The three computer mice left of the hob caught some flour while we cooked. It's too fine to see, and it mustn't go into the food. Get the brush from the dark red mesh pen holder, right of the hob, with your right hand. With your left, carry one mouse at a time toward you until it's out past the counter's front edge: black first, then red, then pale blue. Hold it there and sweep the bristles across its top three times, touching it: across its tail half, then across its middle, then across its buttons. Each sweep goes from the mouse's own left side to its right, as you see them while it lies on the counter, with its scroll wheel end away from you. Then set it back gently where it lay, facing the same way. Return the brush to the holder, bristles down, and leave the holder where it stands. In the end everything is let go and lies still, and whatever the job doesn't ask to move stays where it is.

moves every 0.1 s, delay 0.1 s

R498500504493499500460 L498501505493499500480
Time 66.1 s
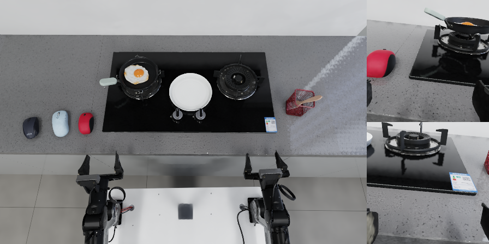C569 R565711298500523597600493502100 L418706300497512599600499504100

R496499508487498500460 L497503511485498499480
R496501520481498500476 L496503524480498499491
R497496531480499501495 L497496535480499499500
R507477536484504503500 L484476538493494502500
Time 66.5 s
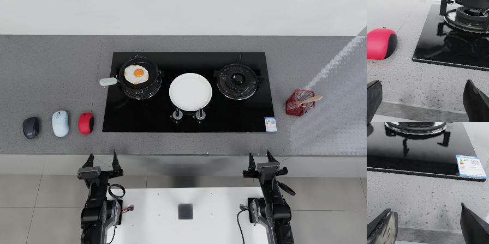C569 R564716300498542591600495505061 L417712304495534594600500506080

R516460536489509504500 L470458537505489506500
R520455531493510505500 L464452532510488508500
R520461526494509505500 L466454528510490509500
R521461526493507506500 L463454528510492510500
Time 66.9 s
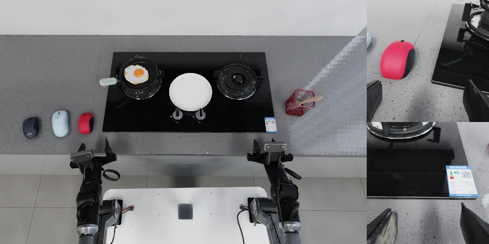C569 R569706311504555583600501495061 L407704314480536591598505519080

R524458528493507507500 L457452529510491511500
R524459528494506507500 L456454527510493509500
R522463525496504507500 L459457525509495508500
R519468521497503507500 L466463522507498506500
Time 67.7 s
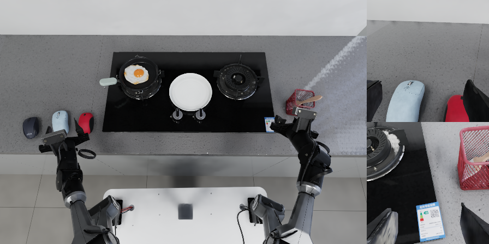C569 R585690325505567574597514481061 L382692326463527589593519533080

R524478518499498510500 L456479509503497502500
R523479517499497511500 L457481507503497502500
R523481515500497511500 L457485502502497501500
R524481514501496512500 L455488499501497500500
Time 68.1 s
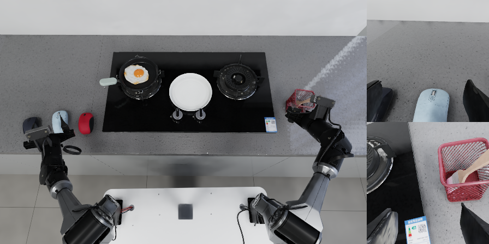C569 R596687332500570571595523478061 L369692329462529588592520533080

R523481512502495511500 L457489497501497499500
R523480510504495511500 L457492493501497499500
R523479508506494511500 L457494489501496498500
R517479506506494509500 L462492490501496498500
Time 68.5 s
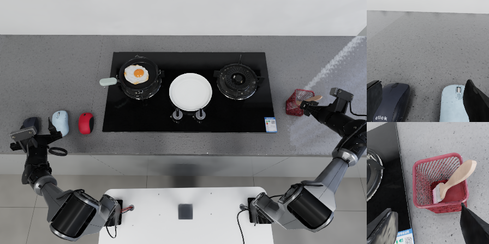C569 R610687336492571570591534476061 L355697327464535587593517532080

R511478503506493508500 L467490490502496499500
R508477501507493507500 L469489489502496499500
R506477499507493507500 L471489489502496500500
R503476499508493506500 L473488489502495500500
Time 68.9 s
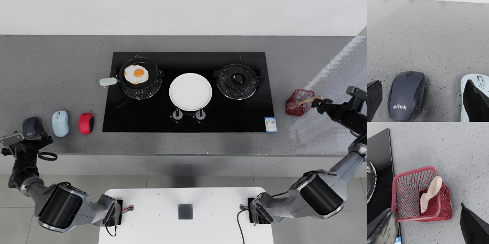C569 R620688337487569571588541477061 L348701324467540586594513531080

R498475499508492505500 L476486491503495501500
R492474499507492504500 L481482494503494502500
R490474499507493503500 L482481495503494503500
R489473499507493503500 L482481495504494503500
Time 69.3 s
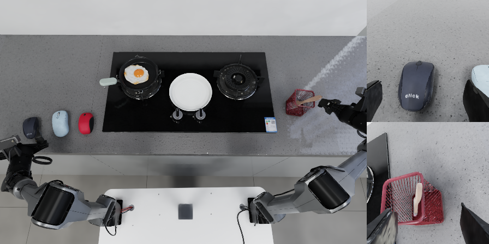C569 R624688337484568571587544478061 L345704321468543585595510530080

R489473499508493503500 L481481495504494503500
R489473499508493503500 L480481494504494503500
R488473499507492503500 L482480495503494503500
R487473499508494502500 L483480495503494503500
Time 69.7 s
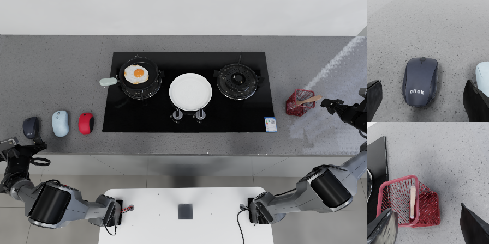C569 R626688337484567572586545477061 L343705320469544585595508530080

R486473499508494502500 L484479497504494504500
R484473499507493502500 L485478498504494505500
R483473499507493501500 L486477499504494505500
R482473499507493501500 L486476499504494505500
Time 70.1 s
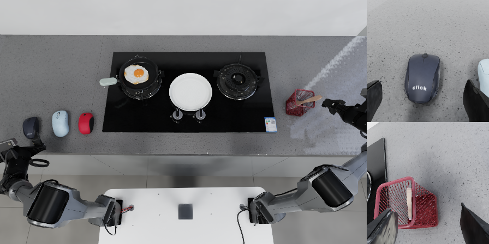C569 R627689337484566573586545477061 L343706319470545584595507530080

R482472499507493501500 L486476499504494505500
R482472499507493501500 L486476499504494505500
R483476499506494501500 L488480499504495504500
R486483499504495501500 L491485498503495504500
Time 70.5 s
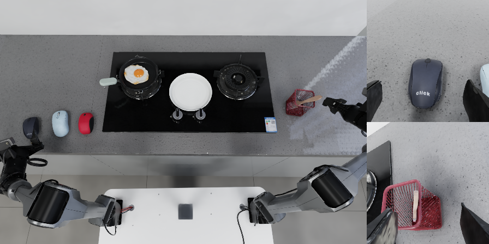C569 R626685337483564575587546481061 L341703320468543585595508531080

R491491499502497501500 L494490498502496503500
R496496499 L497495499
hold
hold
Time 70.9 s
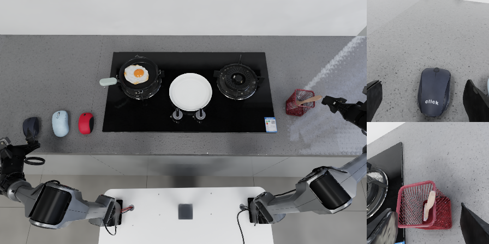C569 R623682337480562576587547485061 L339700319463540584593509536080

R501500500499499501500 L500502499499501500500
R501501500500500500500 L500503499498502499500
L501502499
L501502500
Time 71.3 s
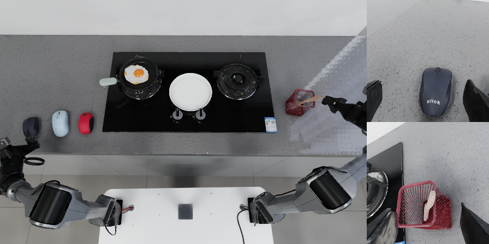C569 R623682337480562576587547485061 L338700319463540584593511535080

L502503501
L502502501
L502502501
L502502502
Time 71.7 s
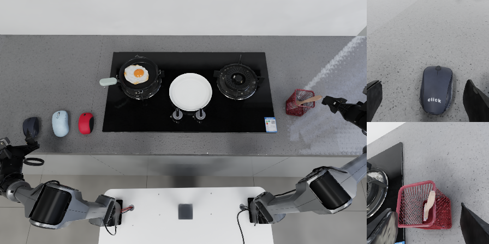C569 R623682337480562576587547485061 L338700319464541584593511535080

L501502502
L501502501
hold
hold
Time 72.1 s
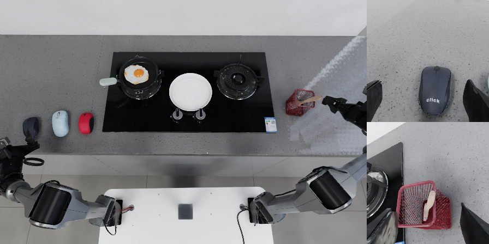C569 R623682337480562576587547485061 L339700319465541584593511534080

R501500500499499502500 L500502501
R501500501500501501500 L499502501501499500500
hold
hold
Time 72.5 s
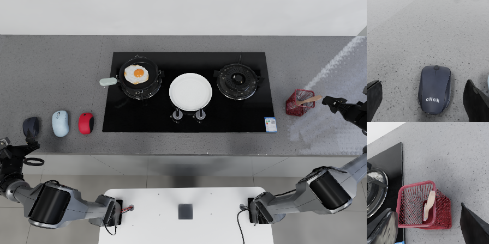C569 R623681337480561576587547485061 L339700319465541584593510534080

hold
hold
hold
L500502499
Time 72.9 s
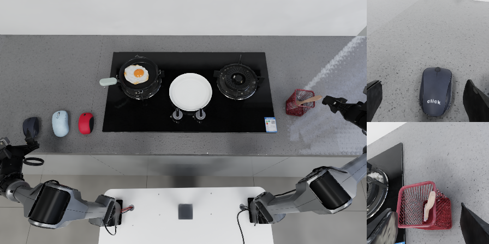C569 R623681337480561576587547485061 L338700319464540584593510535080

hold
R500500499499498501500 L500501498
R500500500500500500500 L500500498499499499500
hold
hold
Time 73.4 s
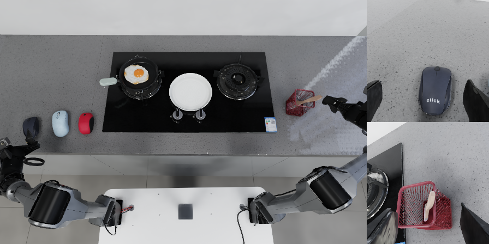C569 R623682337480561576587548485060 L338701319464540584593509535080

hold
hold
hold
hold
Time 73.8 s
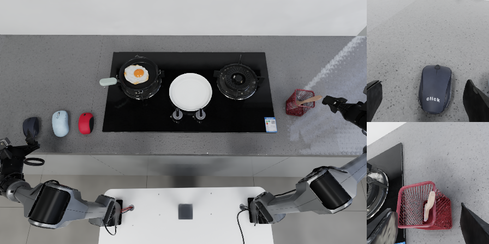C569 R623682337480561576587548485060 L339701319464541584593509536080

L500498500
L500497500
L499497500
L499498500
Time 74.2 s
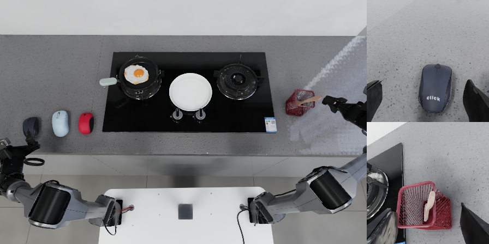C569 R623682337480561576587548485060 L339701319464541584593509536080

hold
hold
R498509506499500502470 L497509511500502499500
R495518512498501505470 L495519522500505498500
R493525516497501506484 L494527530501507497500
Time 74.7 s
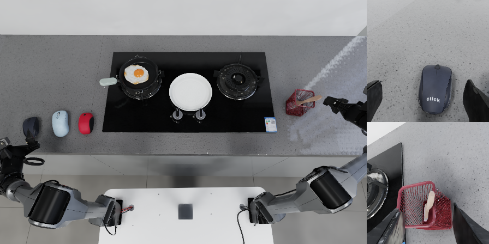C569 R624682337479561576586549484039 L338702320465542584593509535080

R494521513498501505500 L495522523501506497500
R494519512498501504500 L497519519501505497500
R494517511498501504500 L498517518500505497500
R495513509498501503500 L500512515501504498500
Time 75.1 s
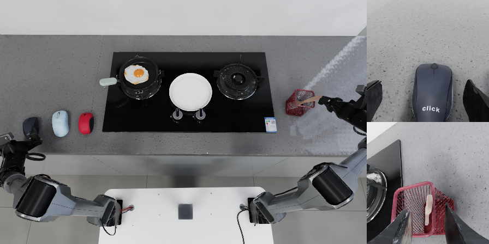C569 R622689342476562575583553482031 L336710327471544585595505529080

R494512509 L501511513501504498500
R494510509 L501511512501503498500
R495510509498500501500 L501511512500503498500
R495508506 L502508510501503498500
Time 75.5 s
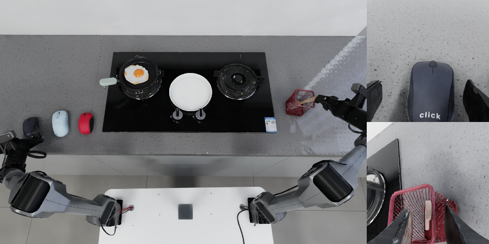C569 R621692345476562574582554481030 L336714330474545585596503528080

R496507505 L501506509501503498500
R496505505 L501506508501503498500
R496505505 L502506509501503498500
R496505505 L504505508501503499500
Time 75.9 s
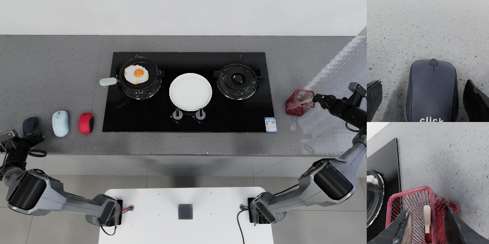C569 R621694347475563574581555481030 L335717332476546585596502526080

R496504504 L504505508501503499500
R496504504 L504505508501503499500
R497503503 L503502507
R497502502 L503500505
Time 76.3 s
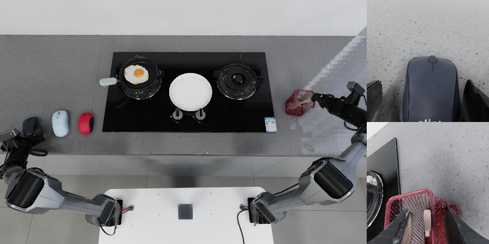C569 R620695348475563574581555481030 L335719333477547585597500526080

R497502501 L504498505
R497501501 L504498504
R497501501 L504498504
R497501500 L504498504
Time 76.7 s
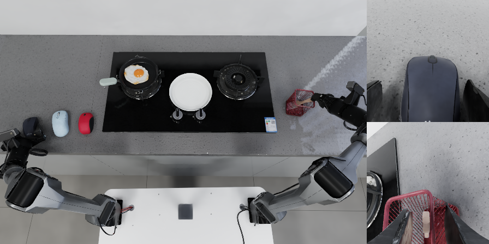C569 R620695348475563574581555480030 L335719333477547585597500525080

R498501499 L504498504
L503499503
L502499502
L501499501
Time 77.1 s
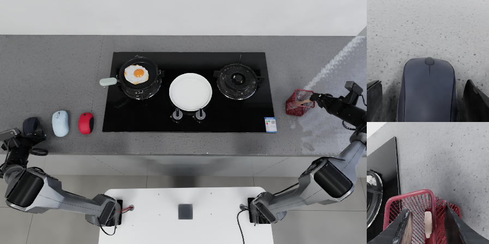C569 R620695348475563573581555481030 L335719334478546586597500524080

hold
hold
hold
hold
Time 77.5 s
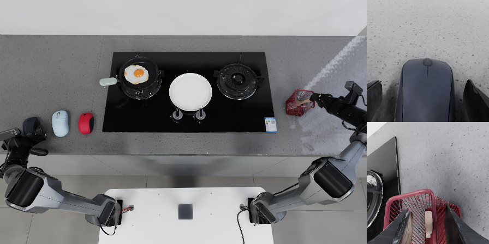C569 R619695348475563573581555481030 L336719334479546586597500524080

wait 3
R501499500
R501498499
R501498499500499500470 L500500500500500500460
R501498500500499500470 L500500500500500500460
R502498500500500500485 L500500500500500500460
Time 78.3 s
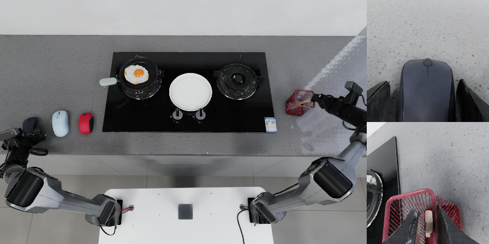C569 R619695348475563573581555481010 L336719334479546586597500524059

R502498500500500500495 L500500500500500500460
R501498500 L500500500500500500460
R501498500 L500500500500500500460
R502483498501501500496 L506488498501500502490
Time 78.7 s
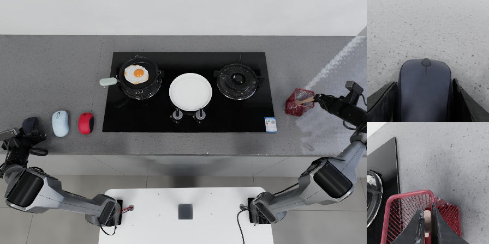C569 R620695348475563573582554481005 L336719334479546586597500524052

R502467496501503498496 L513475496502500505490
R503453492503506496496 L524466492503500506490
R503444489505508495496 L532463489503499507490
R503446487506509494496 L534467490504498505490
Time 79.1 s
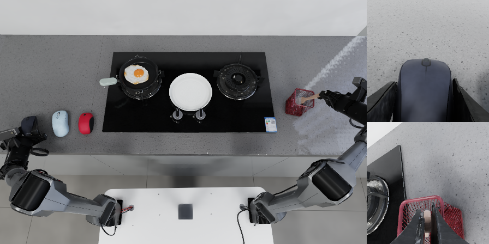C569 R620682346480562576583552479005 L341710332477542588597505524052

R503450487506509494496 L532472491505496503490
R504465490505508496496 L522482494504496502490
R504479494503506497496 L512491496502496500490
R505488497502504498496 L506496497501496500490
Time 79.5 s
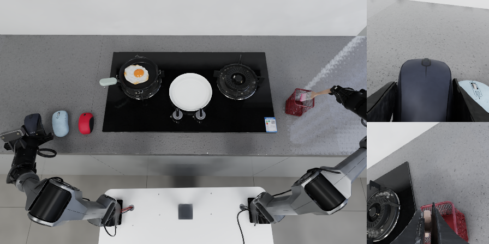C569 R620669342488559580584549476005 L350702330474536589596507525052

R506491499502504498496 L504499497501496499490
R507490499503504498496 L504499497501496499490
R506489499503504498496 L504499497500496499490
R506491500503504498496 L503500498500497500490
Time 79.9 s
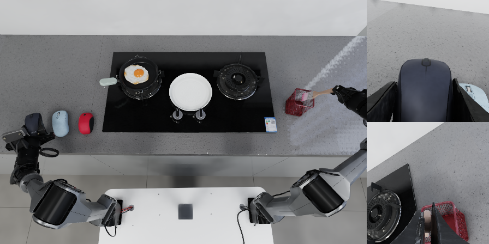C569 R620667341490559580584549475005 L352700330472535589596506528052

R506494501502503499496 L501502498
R507496502502503499496 L499503498
R507497502502503499496 L499503498
R507498502502503499496 L499503498
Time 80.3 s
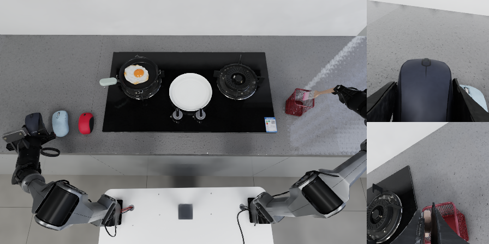C569 R620665341491558581584548475005 L352700330471535589596506529052

R507498503501503499496 L499503498
R507498502501503499496 L500503498
R505498502 L500502499
R504500502
R503501501
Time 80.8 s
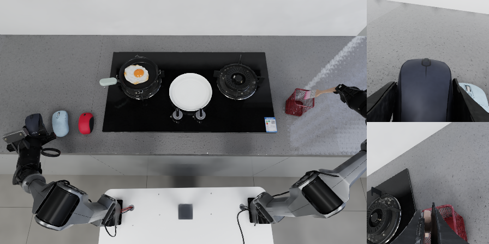C569 R621665341493557582584548473005 L352701329470535589595506530052

hold
hold
hold
R494490492501502498496 L509493499503496499490
R489480482503504497496 L519486497507493498490
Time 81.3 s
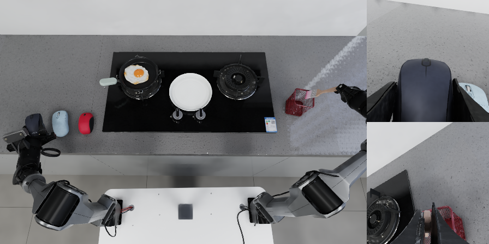C569 R621665341494557582584548473005 L352700329469535589595506530052

R488477480503505497496 L520484497508492498490
R481480477502504496496 L521484494508492500490
R475486476501502496496 L524485492508491501490
R467493478500500496495 L528490488507491502490
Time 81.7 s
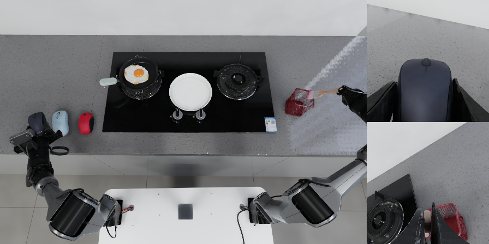C569 R616657335500555584585544471005 L360695328462528588592502539052

R463496481500498496495 L529495485506492503490
R465499486500496497496 L526498485505493503490
R463502490500494496496 L525502485503495502490
R461504492500492496496 L525505484502497501490
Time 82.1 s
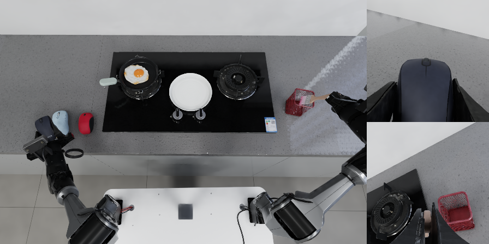C569 R604653328502553585588540473005 L370693322452521585587501549052

R463506494500491495496 L525507484501498501490
R464506494500490494495 L525510487
R465507493500490494495 L524511490500501501490
R464508491501490494495 L523509497500505501490
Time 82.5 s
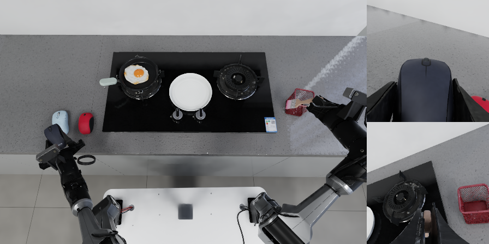C569 R590652325496552586592534483005 L378696315448521583585499553052

R464510490501490494495 L523506503500508502490
R467510490501490495495 L523503507500509502490
R469511489501490495495 L526499513501512504490
R469512488502489494495 L527496516501514504490
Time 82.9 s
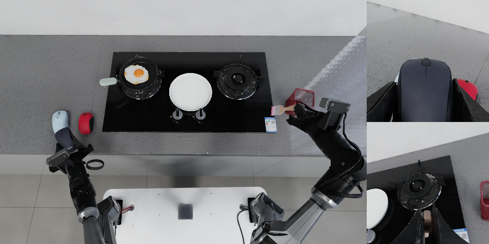C569 R576653319489550586596528496005 L386700314453522586588497548052

R467514487502489494495 L528494518501516505490
R466514491501486494495 L533492520502519506490
R466513495501484494495 L540492522502522506490
R468512500500482493495 L545491522503524505490
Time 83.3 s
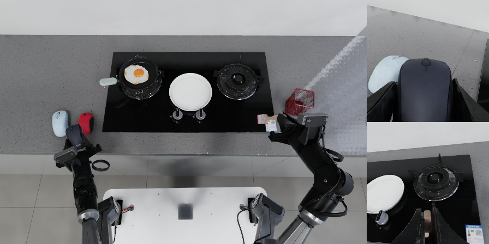C569 R560654311479546586597518515005 L396700318468522592594499533052

R471513506499482494495 L547492521503525504490
R472512508499481494495 L548494518502525503490
R472512509499481493495 L549495515501525503490
R472513509499481493495 L550497512501525502490
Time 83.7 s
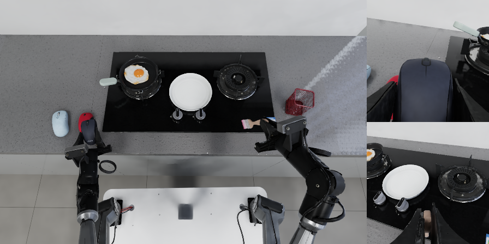C569 R549655309464546581593510535005 L408699321486520597599500514052

R472514510499481493495 L551498509500525501490
R470514508500481493495 L551498507500525501490
R469514506500481493495 L551500504499525501490
R468514504500481493495 L550500501499525501490
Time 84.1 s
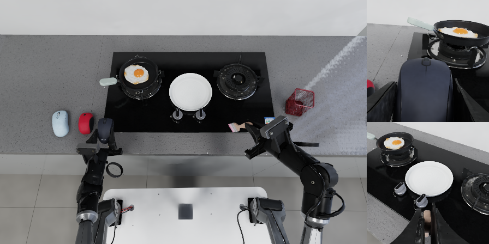C569 R536656307447548571581501559005 L424699321512520597599501488052

R468515503501481493495 L549500499499524501490
R467514500501481493495 L548500495499524502490
R467514499502481492495 L547500493499524502490
R466514496502481492495 L546499490499524502490
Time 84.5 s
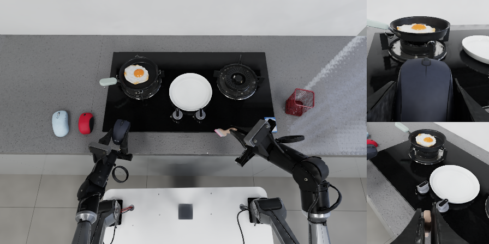C569 R525658303435549558564494577005 L437699319533520592594503465052

R466514494503481493495 L545499487499524503490
R466512492504481493495 L544500484499524503490
R466512490505481493495 L542501482499523503490
R466513488505481494495 L540502480499523503490
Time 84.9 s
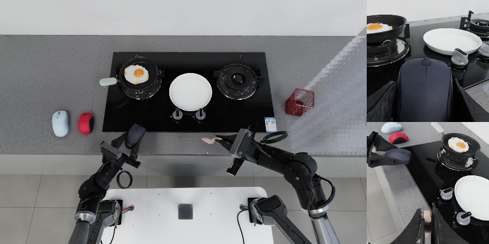C569 R514660296426551544543486589005 L450699313554522581583506444052

R466512486505481494495 L538502478498522503490
R467513483505481494495 L535502476498522503490
R468513481506481494495 L533503474498522503490
R470512480506482495495 L530504474498521504490
